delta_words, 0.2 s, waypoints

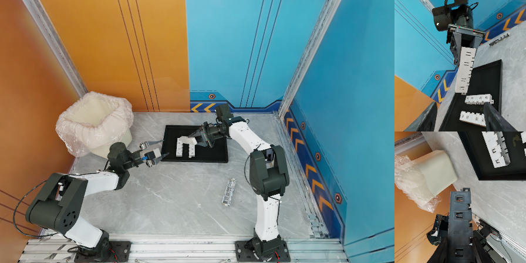R -25 688 531, -89 45 2, 39 78 -48, 31. L -145 678 478, 88 4 48, 34 65 -68, 58. Camera 871, 0 77 64, 100 0 0

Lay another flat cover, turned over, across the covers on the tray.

R right 3 down 10 away 7 tipaway 7 ccw 6 tipright 1 close 6 L left 43 down 26 near 15 tipnear 10 ccw 3 tipleft 4 open 1
